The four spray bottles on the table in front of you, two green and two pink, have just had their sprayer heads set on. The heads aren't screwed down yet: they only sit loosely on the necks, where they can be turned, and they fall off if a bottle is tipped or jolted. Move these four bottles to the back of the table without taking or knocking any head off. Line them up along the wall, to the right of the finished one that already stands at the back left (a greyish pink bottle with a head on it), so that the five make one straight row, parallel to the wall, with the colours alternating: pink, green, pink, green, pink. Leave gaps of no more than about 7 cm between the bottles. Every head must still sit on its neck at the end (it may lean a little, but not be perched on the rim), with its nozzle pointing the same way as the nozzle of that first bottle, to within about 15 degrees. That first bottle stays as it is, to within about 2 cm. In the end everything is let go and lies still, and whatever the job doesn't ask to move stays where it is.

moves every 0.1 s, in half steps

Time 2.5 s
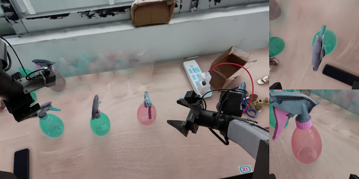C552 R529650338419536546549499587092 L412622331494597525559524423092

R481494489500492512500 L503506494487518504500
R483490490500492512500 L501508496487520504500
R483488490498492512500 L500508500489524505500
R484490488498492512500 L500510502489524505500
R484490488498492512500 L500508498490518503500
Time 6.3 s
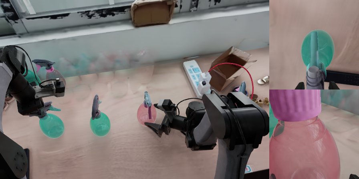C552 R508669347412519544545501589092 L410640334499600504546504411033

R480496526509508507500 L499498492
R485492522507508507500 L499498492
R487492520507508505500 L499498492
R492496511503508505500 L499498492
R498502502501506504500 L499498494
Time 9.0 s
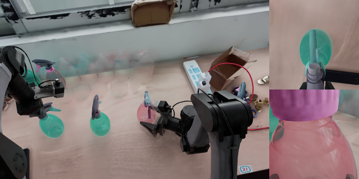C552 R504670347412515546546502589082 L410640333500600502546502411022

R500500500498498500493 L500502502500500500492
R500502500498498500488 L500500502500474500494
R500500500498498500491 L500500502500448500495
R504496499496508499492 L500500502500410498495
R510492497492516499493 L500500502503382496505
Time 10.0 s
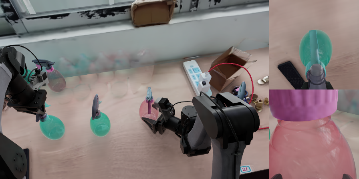C552 R506669350421520558560506580076 L410640333500600502600500493021

R530450579512542502500 L499498504503382496500
R535450586512548502490 L500498502503372496500
R540462594508554501490 L500498502503358496500
R545472597506558501490 L500498502503350496500
R551476600508560501504 L500498502503346496500
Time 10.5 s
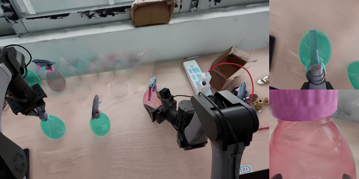C552 R512667364440521578580503560075 L410640333500600502570498572021

R553482598506562501500 L500500502503344496500
R554494594504562501490 L500498502503362496500
R554500592502562500490 L500498502503378496500
R556498591502562500504 L500500502502418498500
R556494589502562500500 L500500502502450498500
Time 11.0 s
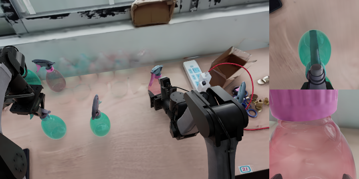C552 R519668381469521593595501532076 L410640333500600502505498600021

R557490587504562501490 L500500502502474500514
R557490585504562501490 L499498504502486500500
R557492583502562500504 L499498504502492500520
R558492579502562500500 L499498504502496500512
R556492576504562503490 L499498504502498500506
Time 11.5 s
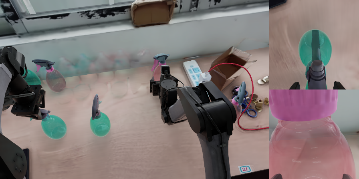C552 R526667398501521598600499500076 L410640333500600502496498600045

R553494570504560503490 L499498504
R542498546504546503504 L499498504
R537500537504544503500 L499498504
R532498535506540503490 L499498504
R527496540508538503490 L499498504
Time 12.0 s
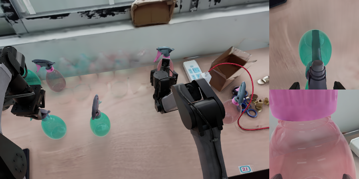C552 R531667409524520595597498476076 L410640333500600502496498600045

R520496533510534503490 L499498504
R517496527510530503504 L499498504
R513498520510526503500 L499498504
R510498516510522503490 L499498504
R507500509509518505490 L499498504
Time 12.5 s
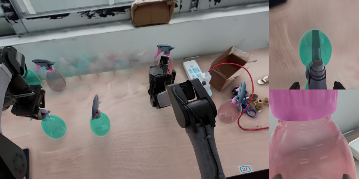C552 R532668413535518592594499465076 L410640333500600502496498600045

R505502507511516506490 L499498504
R501508504509514505504 L499498504
R501510504510512503500 L499498504
R502510500508510503490 L499498504
R504510499506508503490 L499498504
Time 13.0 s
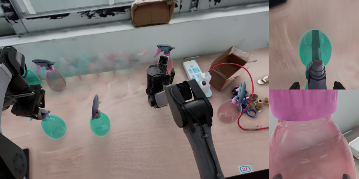C552 R532669415539516591592501460076 L410640333500600502496498600045

R504508499506506503490
R504508499504506503504
R504508499504506503500
R504508499504506503490
R504508499504504503490
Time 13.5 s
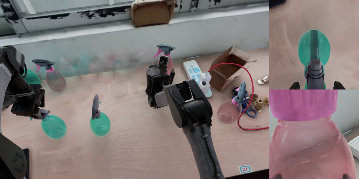C552 R532669415540515591591503459076 L410640333499600503496497600045

R502508498
R502506500500502500504
R502506500
R502506500498500498490
R502506498
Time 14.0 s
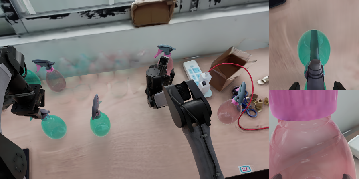C552 R532669415541513590591504458076 L410640333499600503496497600045

R502506498
R502506498498500500514 L499478510512500504540
R502506498498500500505 L495454522525500508540
R502506498 L497424520539502511526
R500494500 L498404514544502514507
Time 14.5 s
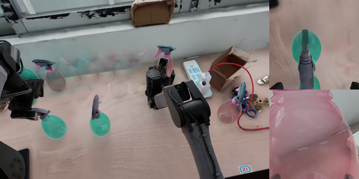C552 R532671414541515590591503458080 L410632336496599515496485599089

R500486502 L501426504535502511500
R500488502502500500511 L512450498527514510500
R500488502502500500511 L522472499523526511500
R500494486494502501506 L530482500522540513500
R500502470488502500500 L534476503526548514500
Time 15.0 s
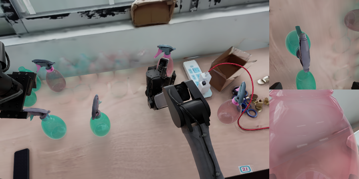C552 R532673413541517590591502458091 L411620333491594534507466594091

R496500457484502502500 L538478503528554516500
R488484452485504504500 L538486501528556520500
R479466445485504506500 L538496499525556522500
R474450438489504509500 L538500501525556522500
R486434429493506507500 L533502507523552521500
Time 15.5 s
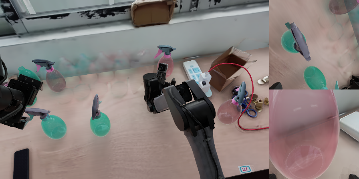C552 R530674403541528587591497458091 L417618328493587549537457582091

R498420425499508508500 L531504508522548519500
R511420423501510508500 L529504510520544519500
R523428422501512506500 L529506508520542517500
R529438421501512506500 L529506506520540517500
R536446418501512504500 L529506506518540517500
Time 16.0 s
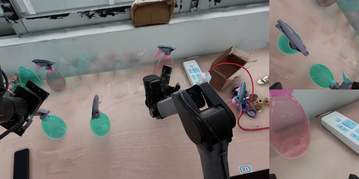C552 R532665389543533584589498455091 L420618326497582557556455569091

R527456439501510504500 L525504509516532512500
R532456442504510503500 L525506511516532512500
R538458441504512503500 L527510508516534512500
R552460428502514502500 L530510504516536514500
R546458444504512503500 L525506506516532512500
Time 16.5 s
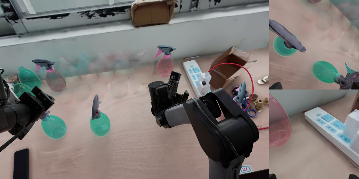C552 R539662375547536581587496451091 L424620324501579562569455556091

R546458442504512503500 L521504507516530512500
R551462434502514500500 L519508507518532513500
R561466424500514500500 L518512502518532515500
R553468439502514500500 L516510504516528512500
R553470439502514500500 L517506506518528513500
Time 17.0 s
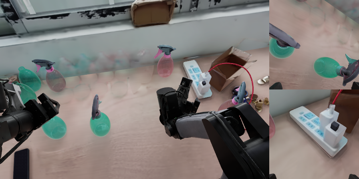C552 R547657362550537578585496448091 L427621322506574567581457541091

R553474435500514498500 L517506506520530515500
R562476420498514498500 L520512503520532515500
R551474438500514498500 L515508506518528513500
R551476438500514498500 L515506506518528513500
R554480433500514498500 L515506506520530513500
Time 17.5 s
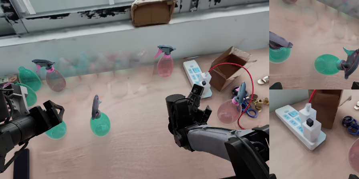C552 R555655350554538575583494444091 L430623320511570571588460525091

R562484418498516498500 L518510502522532515500
R551482436498514498500 L516508504518528513500
R551478440502516498500 L517508506520530513500
R557478435504520499500 L517508506522532513500
R567476424508522499500 L520514501524534515500
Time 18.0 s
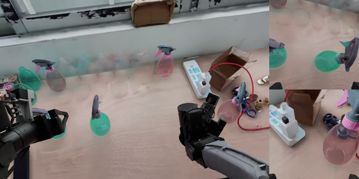C552 R564652338559538571578494438091 L433625318518565574593465508091

R572470429516530500500 L527514498530542516500
R573472437520534501500 L531514498534546519500
R544488476512530498500 L531514498538550519500
R517502508505522497500 L533514498541552522500
R504502517503514496500 L532514500544554520500
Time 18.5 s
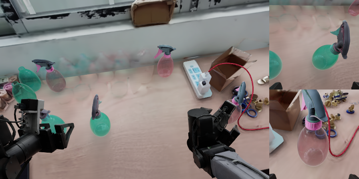C552 R573651331569535564569497428091 L436630316529558577595473485091

R502482518510510499500 L534512501546556520500
R500462514520506501500 L532516504546556518500
R500460514520506501500 L530524504546554516500
R498462512518504500500 L527528506547554512500
R498466512516504500500 L526530504547552511500
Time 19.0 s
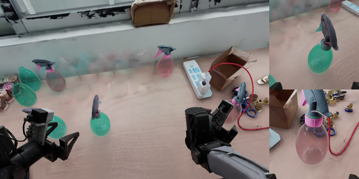C552 R574653332571535561567494426091 L440636315547543577587490452091

R499470510516504502500 L521528511547548511500
R499476508512504502500 L516526514549544511500
R500486502508502501500 L516530512536534505500
R500494500 L515530506522524501500
L518526500514518500500
